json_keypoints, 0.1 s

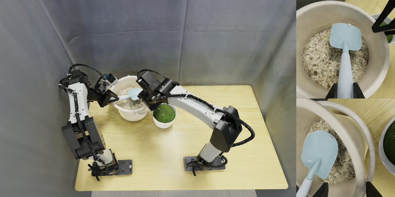R 275 48 194, 34 29 -89, -62 -65 -45, 51. L 294 194 212, 25 -70 -67, -85 -49 20, 21. Camera -151 44 941, 51 -1 -86, -5 -100 -1
{"right": {"points": [234.0, 12.8, 301.0, 297.1, 70.6, 209.8, 253.7, 24.8, 178.1]}, "left": {"points": [264.5, 278.0, 292.4, 276.5, 183.8, 216.2, 311.4, 203.9, 207.9]}}

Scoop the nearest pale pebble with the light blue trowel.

{"right": {"points": [221.2, -5.2, 342.1, 280.0, 52.8, 248.0, 233.7, 7.3, 218.1]}, "left": {"points": [257.1, 278.9, 306.1, 280.7, 185.7, 233.7, 297.8, 195.2, 229.7]}}
